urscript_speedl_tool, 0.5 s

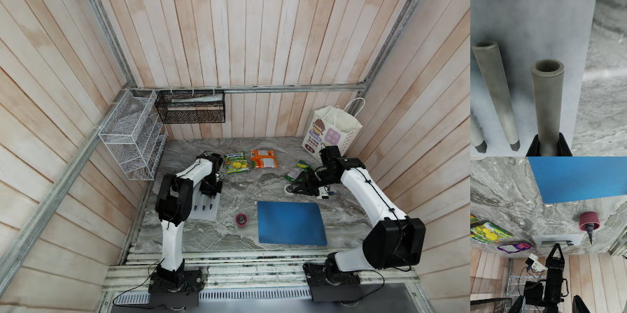R 236 697 416, -65 74 14, -22 -1 -97, 39. L -128 862 465, -1 99 -12, 99 -1 -13, 13. Camera 905, -1 76 64, 100 2 0

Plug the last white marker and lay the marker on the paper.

speedl(in_tool([0.000, 0.000, 0.000, 0.00, 0.00, 0.00]), a=5) # right
rq_move(146) # right
speedl(in_tool([0.005, -0.005, 0.020, 0.00, 0.00, 0.00]), a=5) # left
rq_move(255) # left
